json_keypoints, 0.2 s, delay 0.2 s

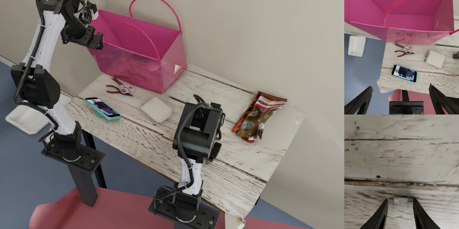R 222 -195 14, 1 1 -100, 6 -100 -1, 38. L 270 307 323, 48 3 -88, 9 -100 1, 92. Camera -449 -423 1064, 58 31 -75, 48 -88 1
{"right": {"points": [221.3, -196.6, 134.1, 220.2, -166.2, 14.4, 223.6, -224.6, 13.8]}, "left": {"points": [212.7, 303.1, 428.1, 275.6, 251.3, 323.8, 265.2, 362.6, 322.2]}}

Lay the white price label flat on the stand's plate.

{"right": {"points": [220.1, -196.8, 128.8, 218.4, -175.0, 8.9, 221.2, -218.2, 8.8]}, "left": {"points": [212.7, 303.1, 428.2, 275.7, 251.4, 323.9, 265.3, 362.7, 322.4]}}
